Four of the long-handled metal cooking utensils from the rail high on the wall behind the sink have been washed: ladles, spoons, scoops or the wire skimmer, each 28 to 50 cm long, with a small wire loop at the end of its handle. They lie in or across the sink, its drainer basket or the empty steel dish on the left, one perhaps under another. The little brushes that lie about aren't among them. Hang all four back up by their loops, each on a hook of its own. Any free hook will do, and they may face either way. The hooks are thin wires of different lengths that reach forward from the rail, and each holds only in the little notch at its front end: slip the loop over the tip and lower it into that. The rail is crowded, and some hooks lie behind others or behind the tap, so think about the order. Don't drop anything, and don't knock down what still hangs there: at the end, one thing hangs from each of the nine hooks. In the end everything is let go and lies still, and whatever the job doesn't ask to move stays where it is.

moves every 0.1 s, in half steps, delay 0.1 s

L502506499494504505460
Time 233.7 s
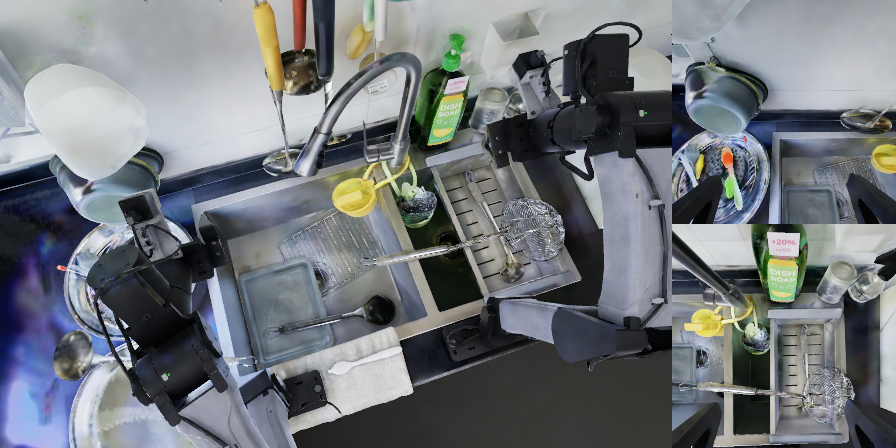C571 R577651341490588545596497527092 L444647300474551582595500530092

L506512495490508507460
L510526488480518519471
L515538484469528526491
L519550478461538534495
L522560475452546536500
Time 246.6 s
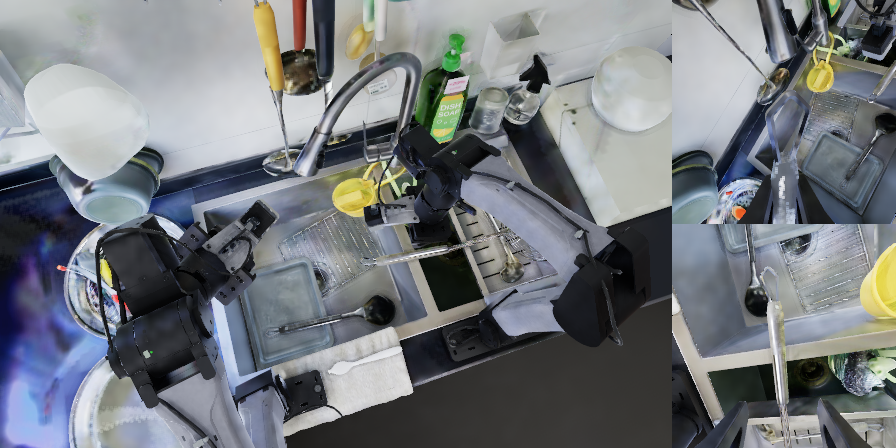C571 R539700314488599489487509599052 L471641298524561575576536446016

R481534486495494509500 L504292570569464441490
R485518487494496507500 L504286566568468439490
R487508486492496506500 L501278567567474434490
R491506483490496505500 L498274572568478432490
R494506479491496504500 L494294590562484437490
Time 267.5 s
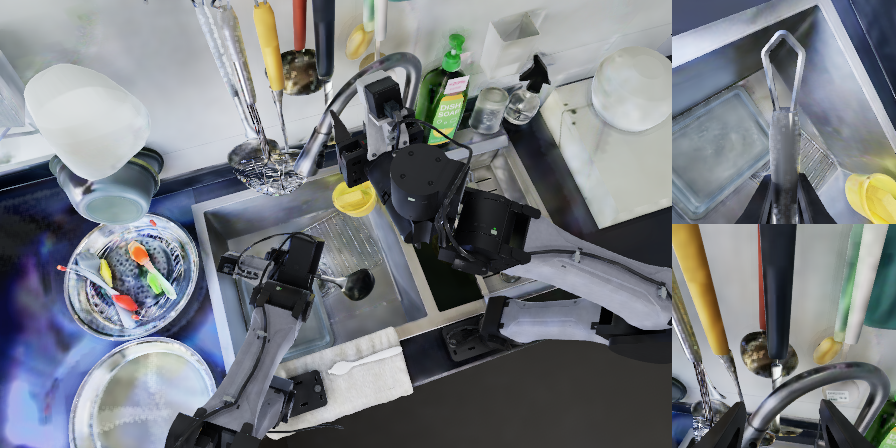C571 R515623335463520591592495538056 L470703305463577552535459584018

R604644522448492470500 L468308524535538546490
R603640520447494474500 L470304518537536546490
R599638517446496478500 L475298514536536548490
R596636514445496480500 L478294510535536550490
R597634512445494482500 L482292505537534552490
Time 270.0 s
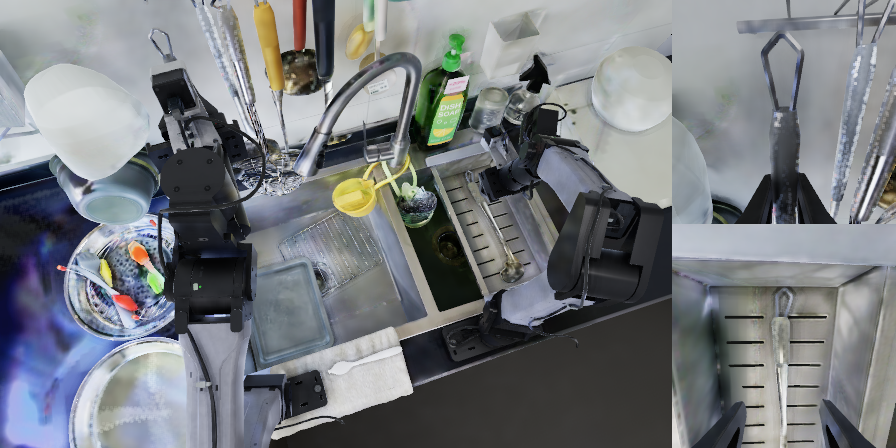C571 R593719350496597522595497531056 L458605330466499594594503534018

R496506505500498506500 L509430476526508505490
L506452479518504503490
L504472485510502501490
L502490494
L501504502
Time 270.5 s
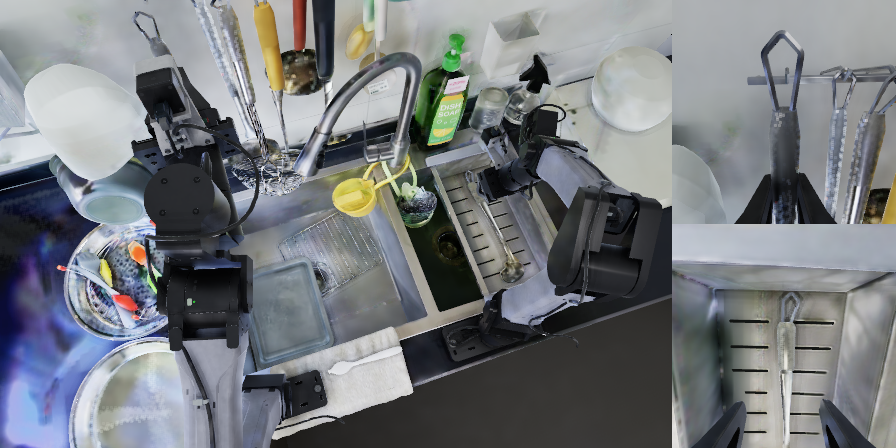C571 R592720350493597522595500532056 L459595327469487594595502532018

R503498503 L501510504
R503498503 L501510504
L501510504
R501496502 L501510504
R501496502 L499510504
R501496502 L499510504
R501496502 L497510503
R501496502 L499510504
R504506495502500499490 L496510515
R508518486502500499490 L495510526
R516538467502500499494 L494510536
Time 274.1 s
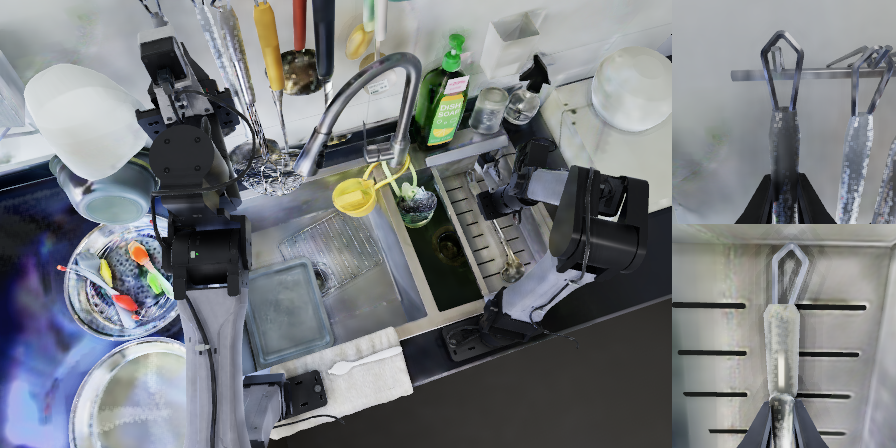C571 R595739346493597524595499531016 L457599338469487594595502532018

L499518496
L499520496
L502518494
L503516497
L502512499
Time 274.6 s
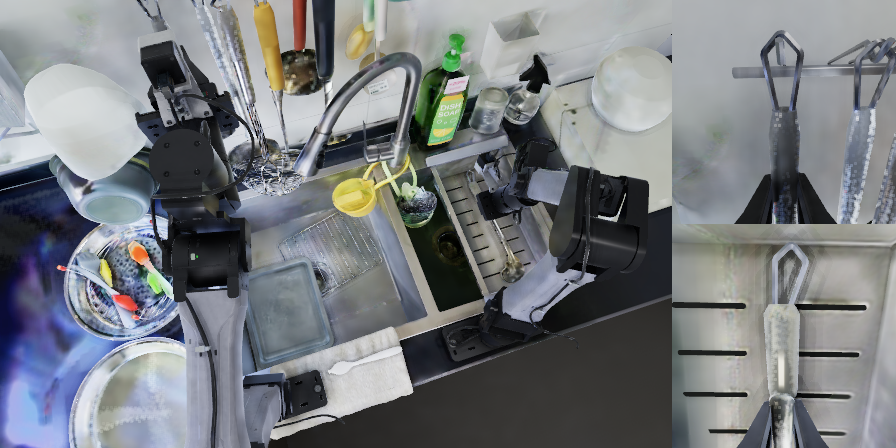C571 R595739346493597524595499531016 L457600338469487594595502532018

L502510501
L502508501
L502508501
L502508501
L502508501
L501508502
L501506502
L501506502
L499506502
L499506502
L499506502
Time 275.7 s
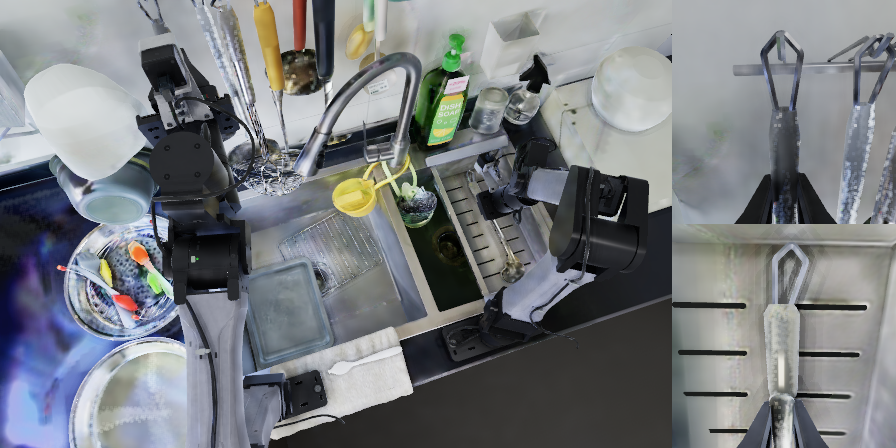C571 R595739346493597524595499531016 L457600337469487594595502532018

L501506502
L499506502
L499506502
L499506502
L499504502
R502482501 L499504502498500499520
R502466501 L499504502498500499520
R500434500 L501504502498500499517
R499406502 L500496500
R488366507516500503490 L505494483
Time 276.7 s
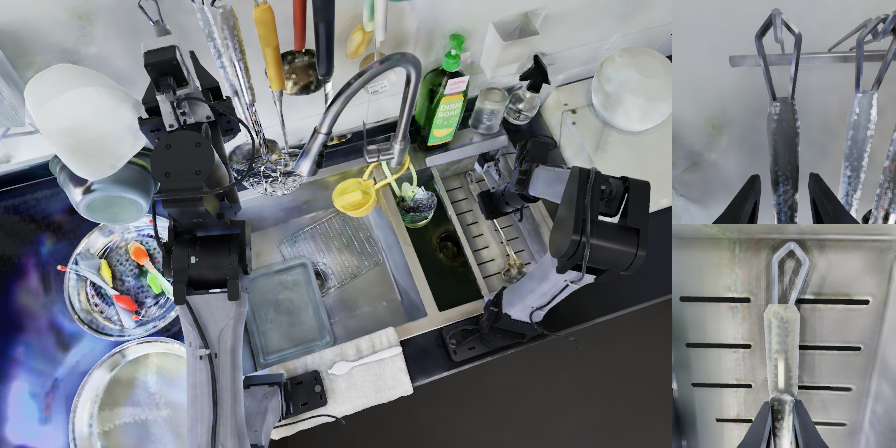C571 R595734345492597521595501532016 L457602338469490595595503532036

R478344504521502508490 L508496465
R454334495524502517490 L521500427502504501500
R434332491528500527490 L531498394502508501500
R412336489534496535490 L530492375496526499500
R401340488538494540490 L526494376490546499500
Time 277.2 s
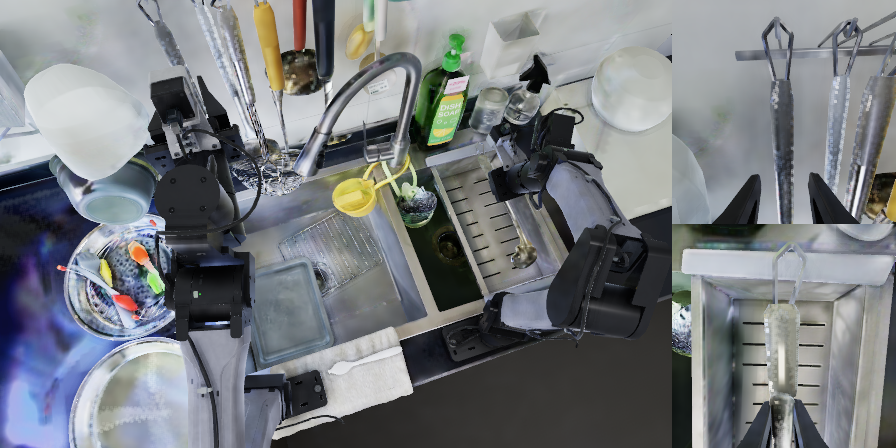C571 R589704347488592537595499532016 L461602324474489596596503526036

R396340491541490543490 L520506402482554497500
R395336494545488546490 L530518425477558493500
R395330494549486548490 L548514451480558490500
R394326492550484548490 L553508461484552489500
R395320488553480547490 L549502475490540491500
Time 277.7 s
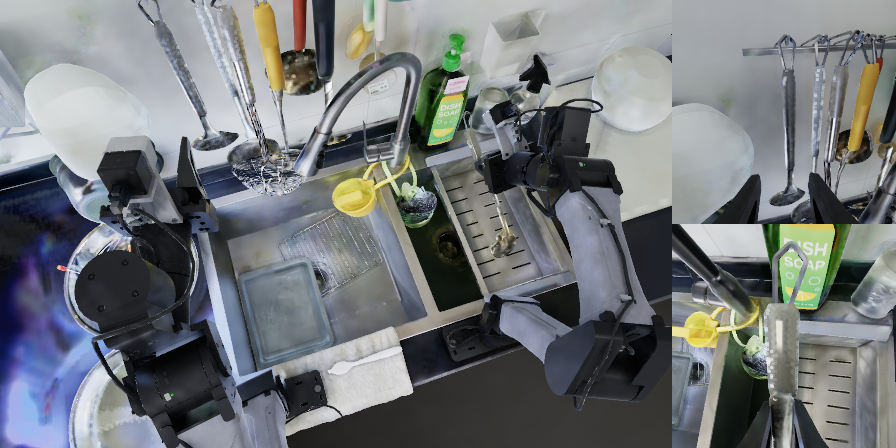C571 R571677346466576556591510540016 L459603308496500600600502504036

R398314487555478547490 L539492482497526495500
R404308486559476547490 L528488489501516498500
R406300487566474546490 L515486492502508499500
R411290484571472544490 L509482492
R414280481575470543490 L504480493
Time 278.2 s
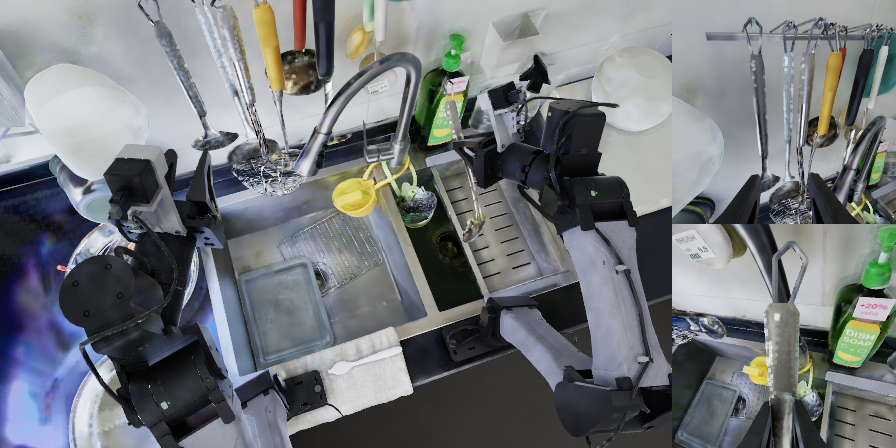C571 R553651342444550565581519555016 L464605306508503600600499492036

R418272474577470541490 L502482494
R422266467579468542490 L499488496
R427262458583468543490 L499496498
R434260449586470542490
R440260443588470542490
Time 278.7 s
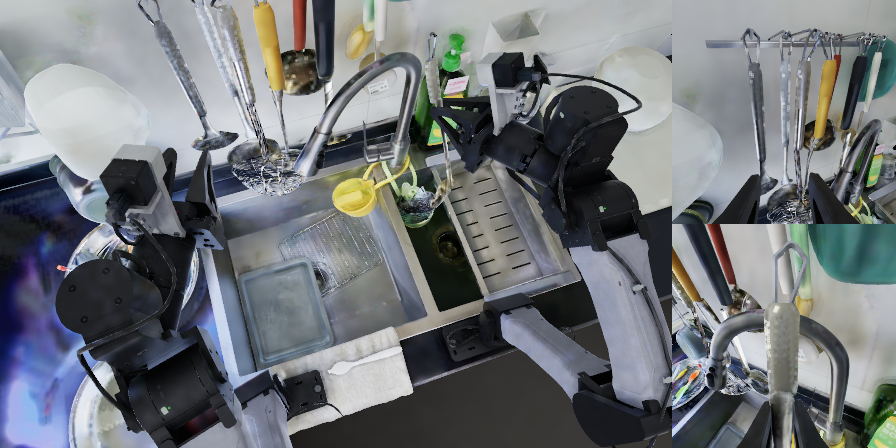C571 R537620338425515564566512574016 L464603305508502600600499492036

R443260439590472543490
R453268440589476545490
R458276436587478544490
R475296436581484543490
R489312436576490541490
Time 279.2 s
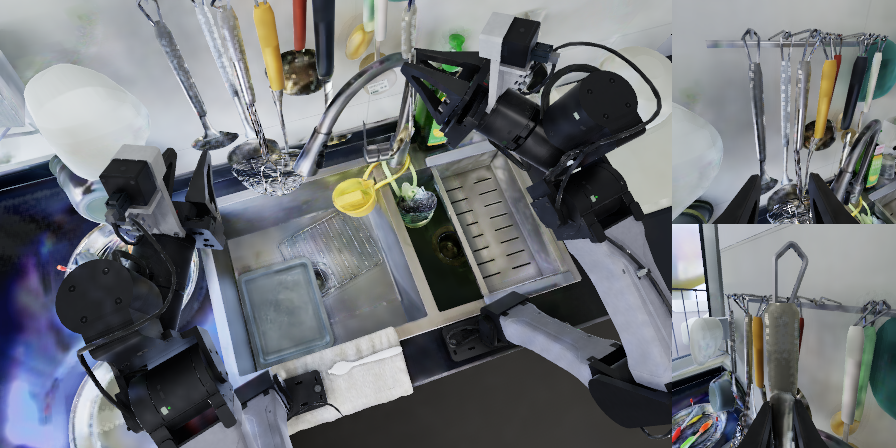C571 R522589331414478546549492587016 L464603305508502600600499492036

R506346443565496536490
R515370448555500533490
R523402457542504527490
R527422464533506522490
R530436469528508519490
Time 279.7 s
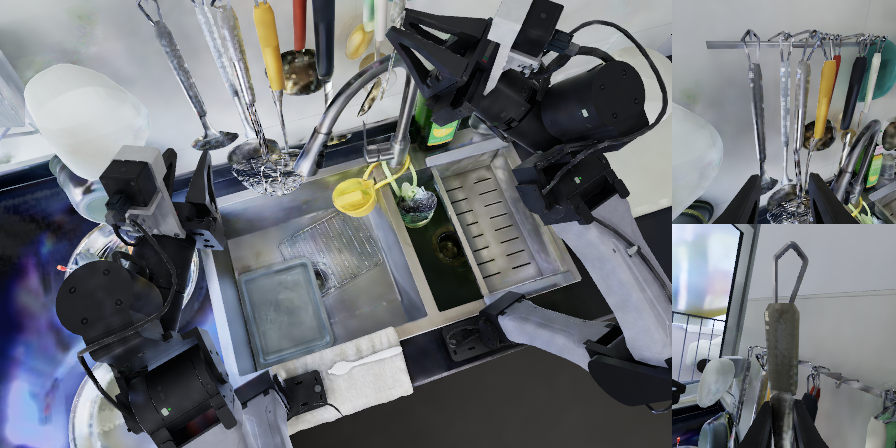C571 R518576327415461536545481587016 L464603305508501600600499492036

R531442472525508516490
R529444473523506515490
R529446473523506515490
R526450474521506514490
R523462480516504511490
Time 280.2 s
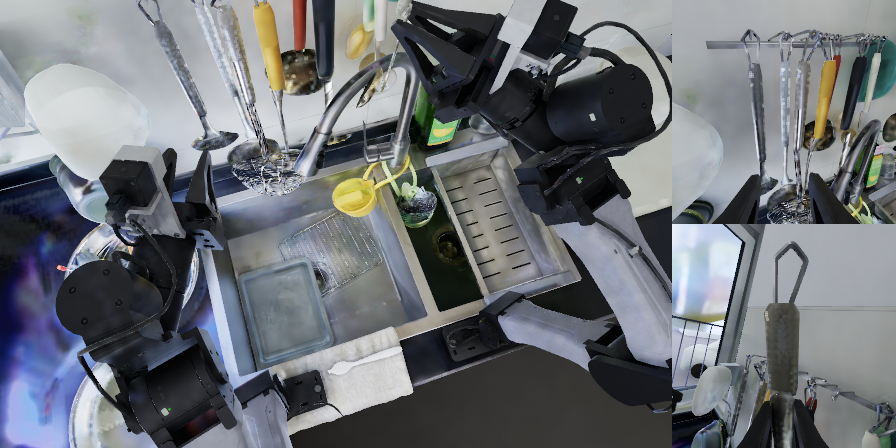C571 R520572326417456535548477585016 L464603305508501600600499492036

R518474482510502507490
R515482486507502504490
R510488488
R506496495
hold
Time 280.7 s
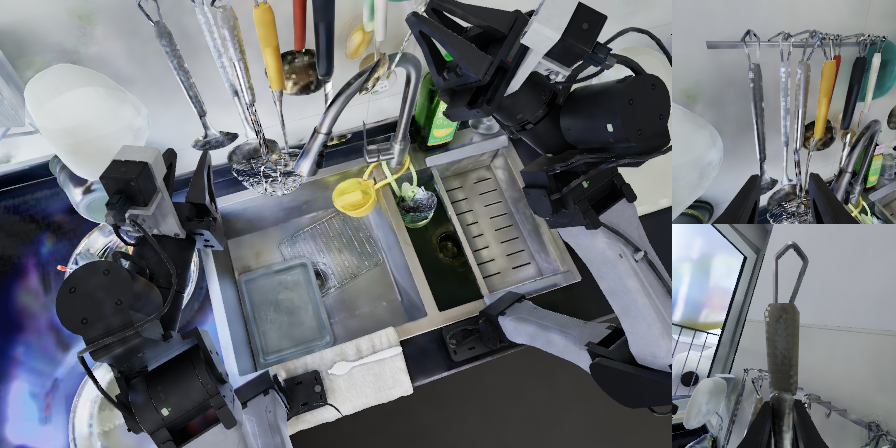C571 R522567322420450533550474583016 L464603305508501600600499492036

R496508505
R496508507
R496508507
R496508507
R496508505
R496508505
R496508505
R496508507
R487510515500496494490
R478512525503492490490
R470514537505486483490
R462518543508482479490
R462520539511478478490
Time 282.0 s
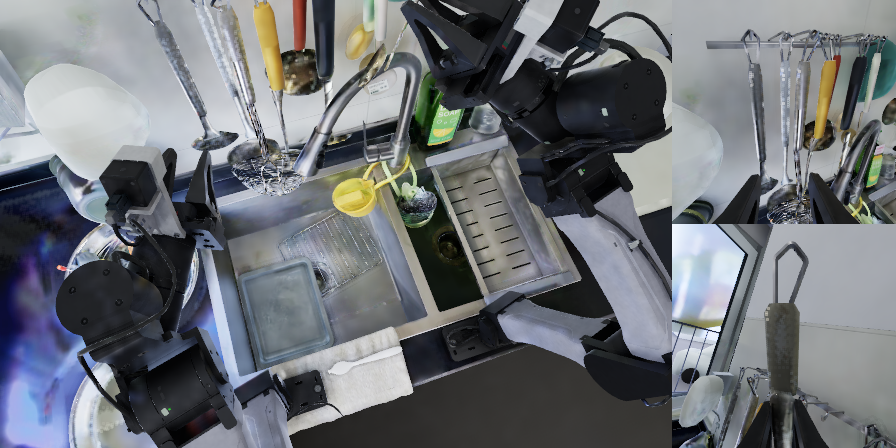C571 R520568329417454531547471583016 L464602305508501600600499492036

R461524532513476479490
R465524527513480483490
R470524525515482486490
R477524522514486489490
R483522522514490494490
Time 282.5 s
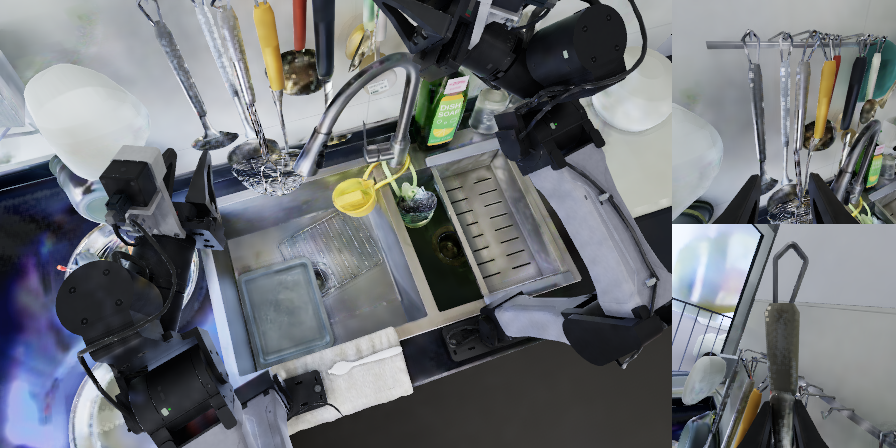C571 R513574338410463523537466587016 L464602305508501600600499492036

R487522521513494498490
R487526521511494499490
R488534526507496498490
R489548532502496499490
R487560536496498499490
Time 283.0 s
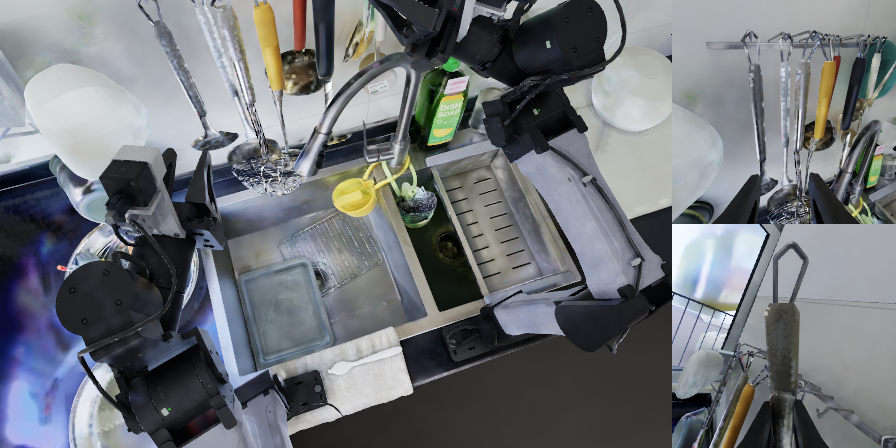C571 R512576341410461521536462585016 L464602305508501600600499492036

R487564536492498500490
R491560531489500501490
R494554527486502504490
R497552526483504508490
R498546522483506509490
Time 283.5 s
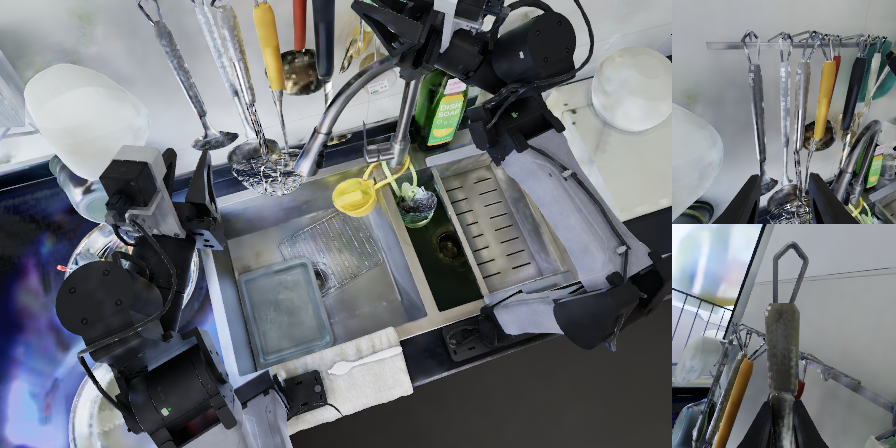C571 R510587346410464524537467587016 L464602305508501600600499492036

R499536516486508513490
R504528509488508513490
R504520501492510514490
R504514495492510514490
R505506491496510515490
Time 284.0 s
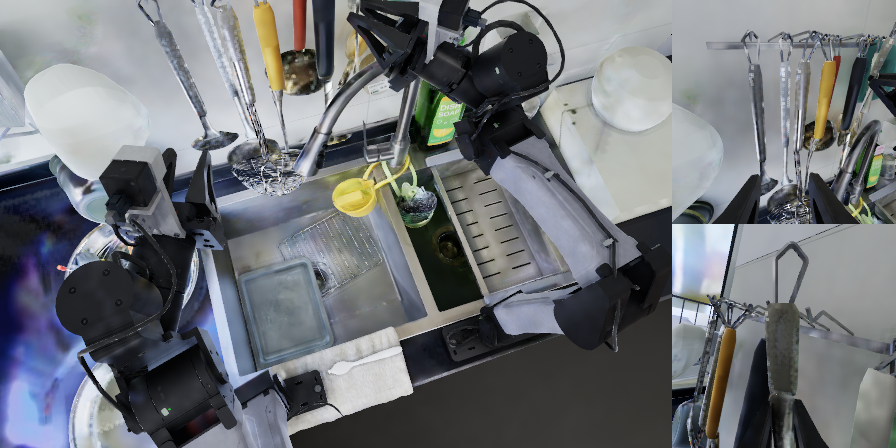C571 R509596352413465535544479587016 L464602305508501600600499492036

R507502490497510516490
R509502490497512516490
R507504492497512516490
R507502492498512514490
R507498492498512514490
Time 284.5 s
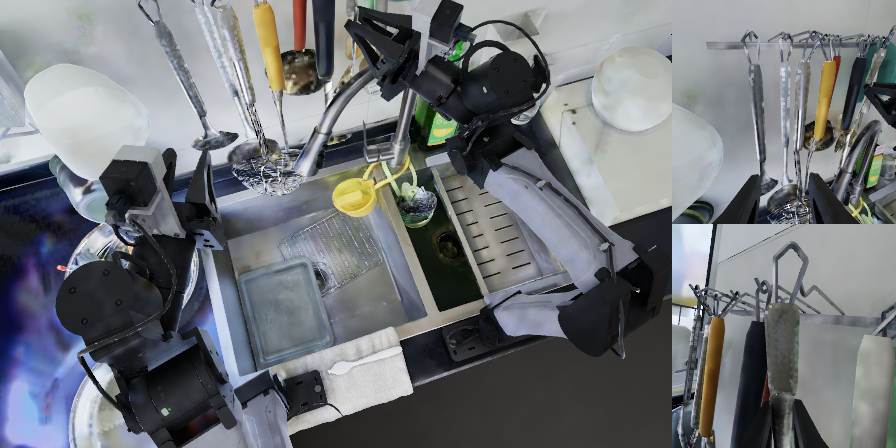C571 R509600353418463543552485584016 L464602305508501600600499492036

R509494490500508513490
R508490486504504509490
R509486482506502508490
R506486479506500508490
R506486479507498506490
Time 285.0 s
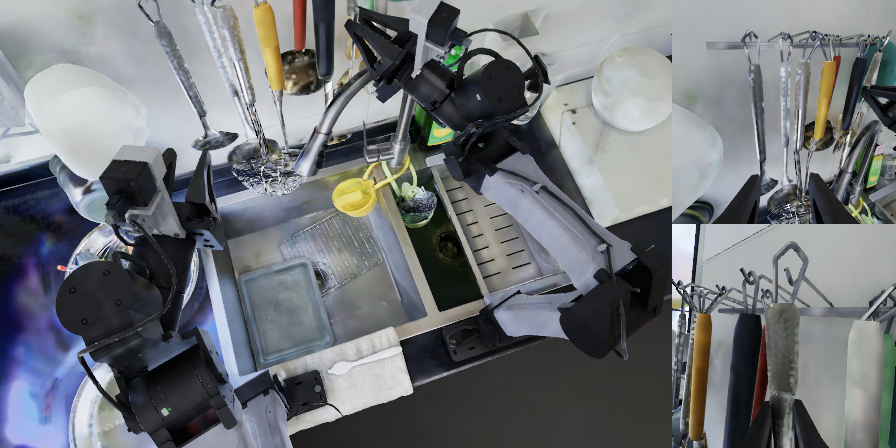C571 R510600354421462548556488582016 L464602305508501600600499492036

R504488478507498506490
R503490482505498506490
R502492486503498503490
R500496494
hold
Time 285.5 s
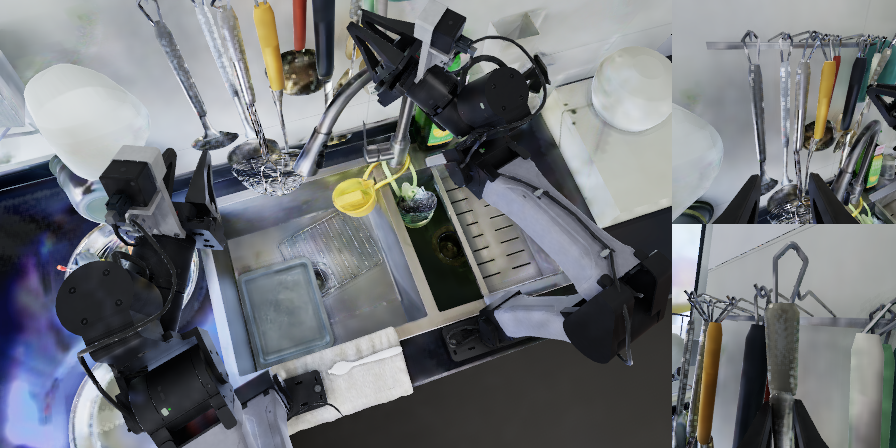C571 R510598351422458547556487582016 L464602305508501600600499492036

R499504502
R497504503
R497504503
R498504501
R498504501
R499504502
R499504502
R499504504
R499504502
R496504505495504496490
R493504508491510495490
R493504510490514493490
R495496511490518491490
R502486509496516493490
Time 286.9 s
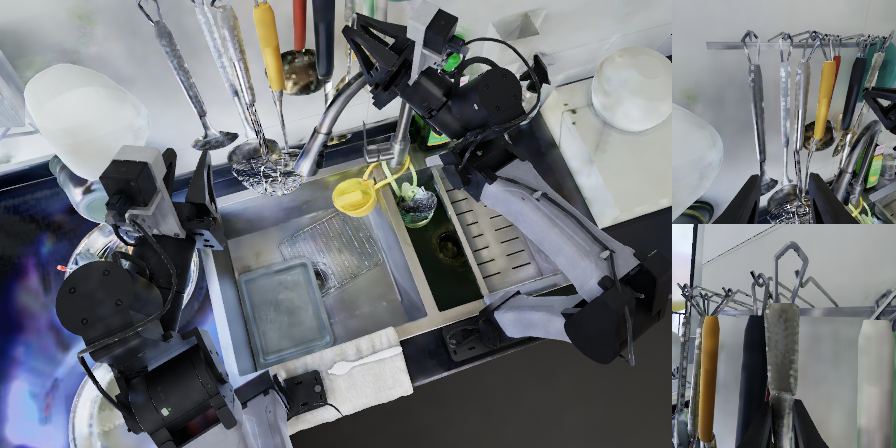C571 R508602353422464552558491581016 L464602305508501600600499492036

R507476504501512496490
R511472499505508497490
R509472496506506500490
R507470496507506498490
R504470499507508496490
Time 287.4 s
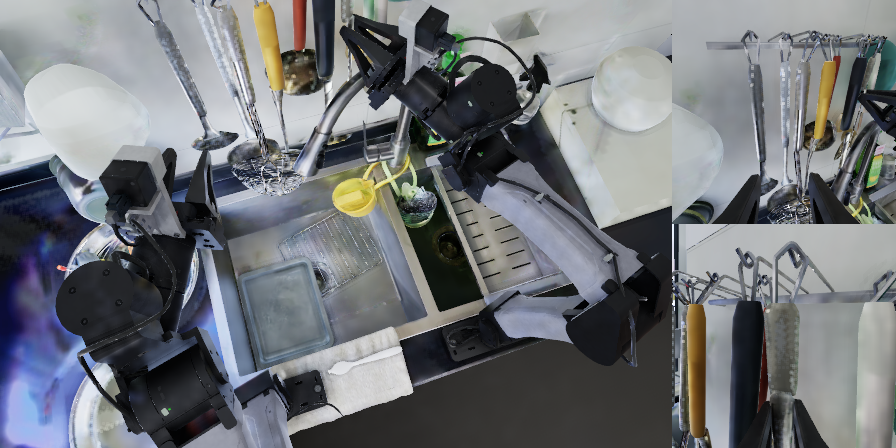C571 R508603354424467556561492579016 L464602305508501600600499492036

R502474501506508495490
R499484502502508494490
R498496506498508493490
R498498508498508491490
R497500510497506495490
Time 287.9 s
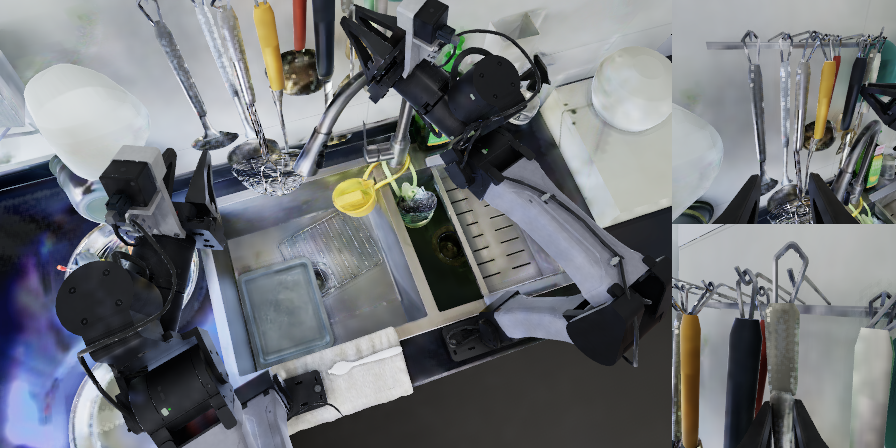C571 R508600355426469559565490576016 L464602305508501600600499492036

R495504511497506497490
R492508512494504498490
R490512514494504498490
R492514512
R490518512498504501490
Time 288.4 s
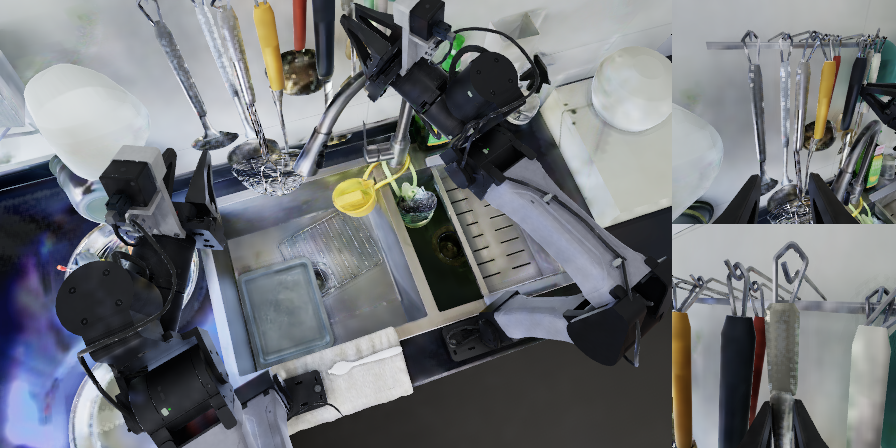C571 R508600355427471562567491574016 L464602305508501600600499492036

R491522510
R491528510
R491528510
R493526510
R493524510
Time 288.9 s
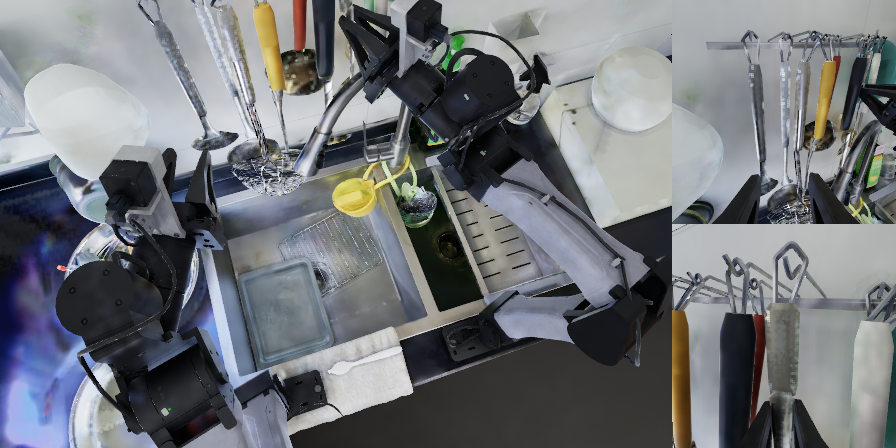C571 R508601355428471563568491573016 L464602305508501600600499492036

R493522510
R493522510
R493522510
R493522510
R495520511
R495520511
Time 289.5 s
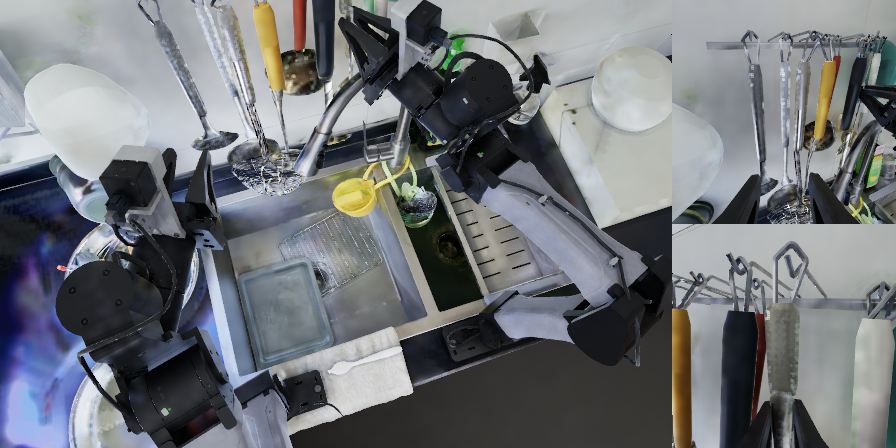C571 R508601355429469563568491573016 L464602305508501600600499492036

R495518511
R495518509494500498490
R496518507493500496490
R496518507493500496490
R496518507493500496490
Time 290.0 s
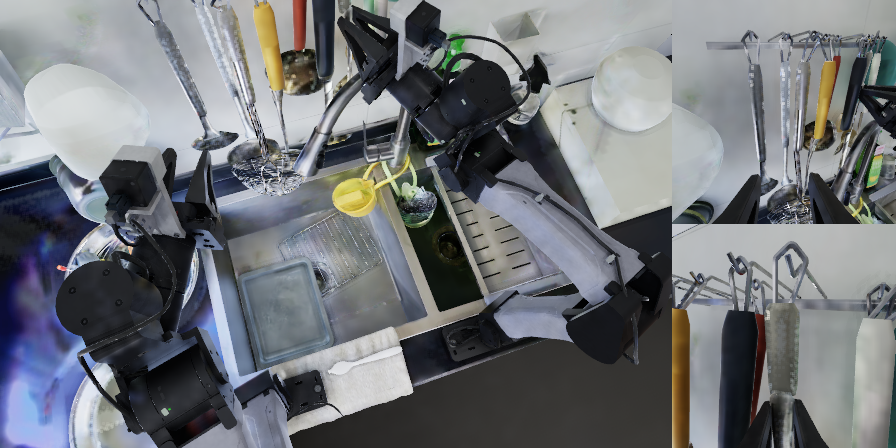C571 R507601355429468563568491573016 L464602305508501600600499492036

R496518507493500496490
R496516507493500496490
R496516505493500496490
R496516505495500496490
R496516505495500496490
R496516505494500498490
R496514505494500498490
R496512505
R498512506
R498512506
R496512505
R497512503
R497512503
R498512506
R498512506
R498510506
R497510503
R497510503
R499510504
R499510504
R499510504
R499510504
R497512510495502496490
R496512513493504496490
R496518513493504496490
R496522513493504496490
R499520512493504496490
R499520512493504496490
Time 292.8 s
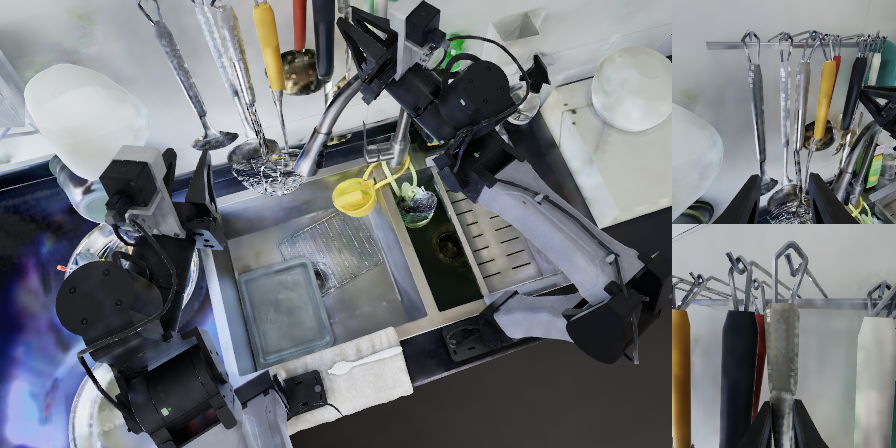C571 R507601355429468563568492573016 L464602305508501600600499492036

R497522512493504496490
R497522512493504494490
R496522513493504494490
R498522514493504494490
R497520512495502494490
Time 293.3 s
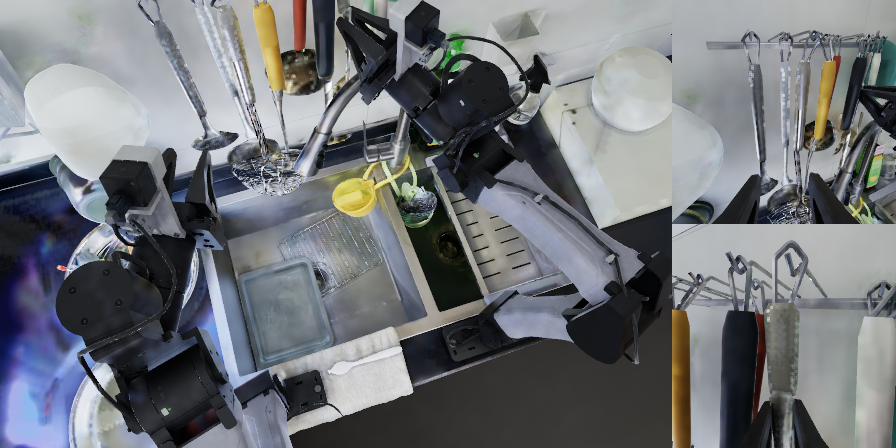C571 R507601355429468563568492573016 L464602305508501600600499492036

R498516508495502494490
R498516508495502496490
R500516506495502496490
R500516508495502496490
R500516506495502496490
R498516506495502496490
R500514506495502496490
R500516508495502496490
R500516508495502494490
R500514506495502496490
R500514506495502496490
R500514506495502496490
R500504506497500495490
R503492503
R504480501499498496490
R504470499503498497490
R504472499
R507470498506498500490
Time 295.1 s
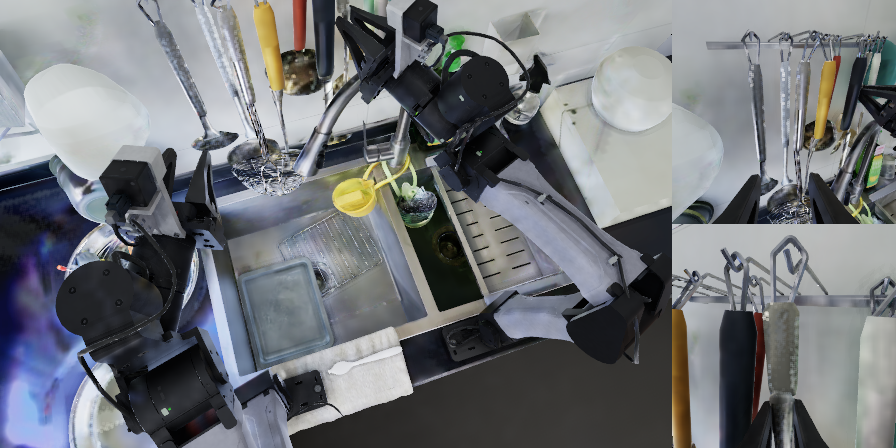C571 R507601356429472564568493573016 L464602305508501600600499492036

R507470498508498502490
R507470498510498503490
R507470498510498503490
R507470498510498503490
R507470498510498503490
R507470496510498503490
R507470496510498503490
R507470496510498503490
R507470496510498503490
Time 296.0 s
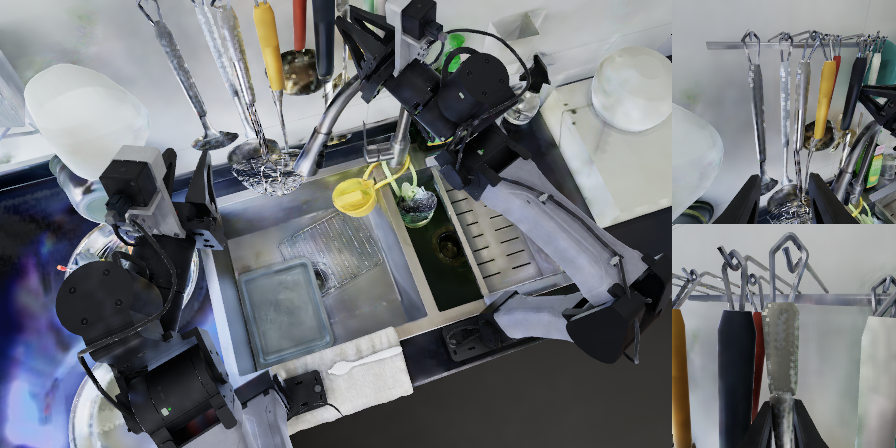C571 R507601356428473564568493573016 L464602305508501600600499492036

R507470496510498503490
R507470496510498503490
R507474492508504502490
R504476485504512501490
R506480487502520501490
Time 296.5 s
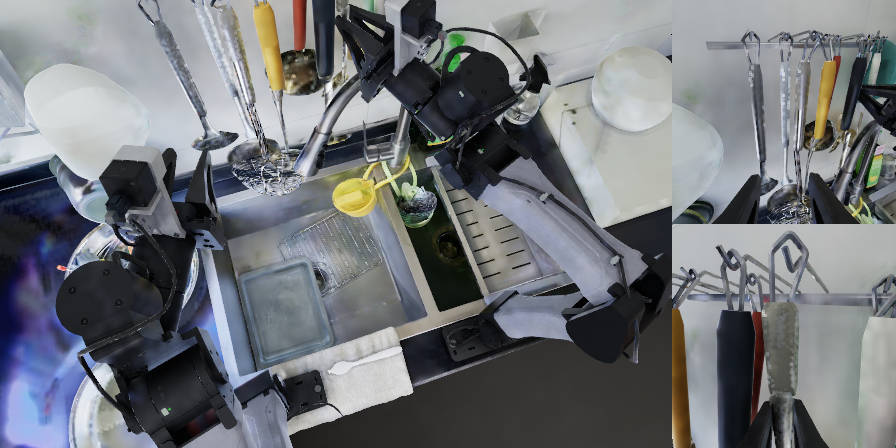C571 R507601356429473565569493572016 L464602305508501600600499492036

R509484492500528500490
R511484491501530498490
R511484491501532498490
R513484491501532496490
R515484492501532496490
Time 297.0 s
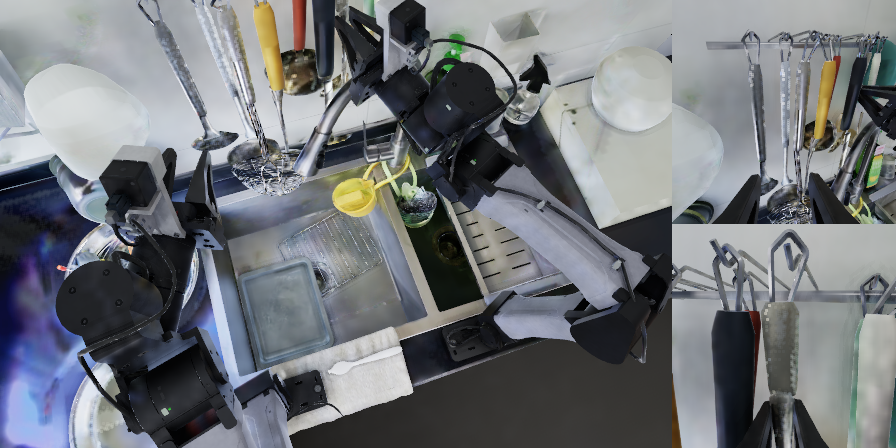C571 R506601355441476577580496560016 L464602305508501600600499492036

R514482494503524497490
R512482493505516497490
R510482493506508500490
R509482492506504500490
R507482490506502500490
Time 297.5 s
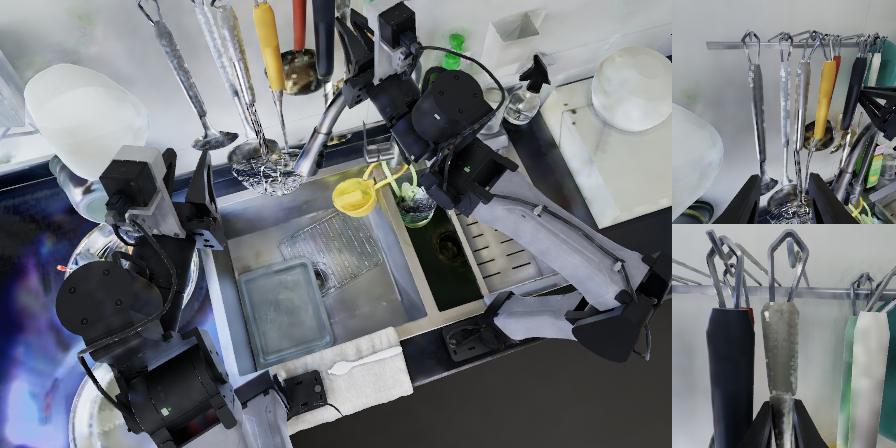C571 R507602355448478583585495552016 L464602305508501600600499492036

R507480490506502502490
R507480490506502502490
R507480490506502502490
R506474487508500502490
R506476487508500502490
